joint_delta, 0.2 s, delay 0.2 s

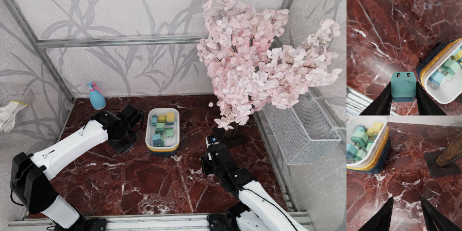R joints 26 45 26 -27 11 10, 240 -226 128, 70 12 -71, 18 -98 1, 57. L joints -38 95 83 -67 -14 -82, 293 130 173, 29 9 -95, 69 -70 15, 42. Camera -122 -76 873, 63 0 -78, -3 -100 -2

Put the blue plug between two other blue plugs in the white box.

R500500500500500500499 L430729833437458728458
